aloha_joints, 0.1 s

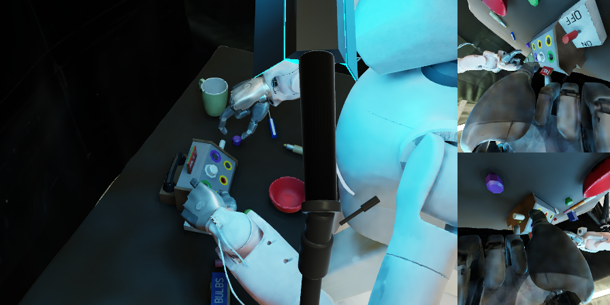R joints 87 -54 -27 99 -91 -18 -13, 462 -113 88, 12 43 -90, -97 -15 -19, 42, tips -44 -75 199, -40 -124 198, -20 -80 96, 0 -81 91, 19 -87 80. L joints 19 -61 50 110 -96 -3 -8, 429 135 134, 16 -69 -71, 99 10 12, 28, tips -41 82 197, -41 120 198, -19 77 100, 2 78 95, 21 84 84. Camera 150 739 984, 25 -63 -73, -93 -36 0
[0.339, -1.061, 0.876, 1.920, -1.678, -0.048, -0.137, 0.29, -0.041, 0.082, 0.197, -0.041, 0.120, 0.198, -0.019, 0.077, 0.100, 0.002, 0.078, 0.095, 0.021, 0.084, 0.084, 1.512, -0.934, -0.467, 1.731, -1.587, -0.321, -0.221, 0.44, -0.044, -0.075, 0.199, -0.040, -0.124, 0.198, -0.020, -0.080, 0.096, 0.000, -0.081, 0.091, 0.019, -0.087, 0.080]

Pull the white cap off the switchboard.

[0.338, -1.061, 0.876, 1.920, -1.678, -0.048, -0.137, 0.28, -0.041, 0.082, 0.197, -0.041, 0.120, 0.198, -0.019, 0.077, 0.100, 0.002, 0.078, 0.095, 0.021, 0.084, 0.084, 1.551, -0.887, -0.488, 1.744, -1.753, -0.346, -0.175, 0.46, -0.044, -0.076, 0.199, -0.040, -0.124, 0.198, -0.020, -0.080, 0.096, 0.000, -0.081, 0.091, 0.019, -0.087, 0.080]
